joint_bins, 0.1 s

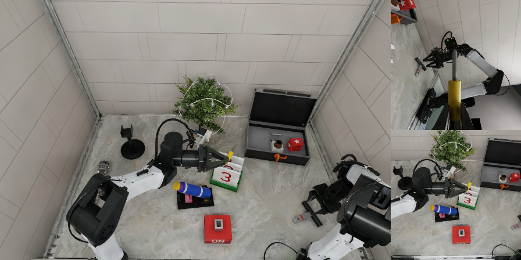R joints -34 98 59 -62 -13 34, 219 -410 55, -4 27 -96, 94 34 5, 46. L joints -31 97 55 37 57 -74, 294 -51 266, 0 -100 -5, -21 -5 98, 15. Camera -129 54 922, 65 -1 -76, 0 -100 1

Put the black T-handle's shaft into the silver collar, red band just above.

128 128 128 128 128 128 122 128 128 128 128 128 128 0
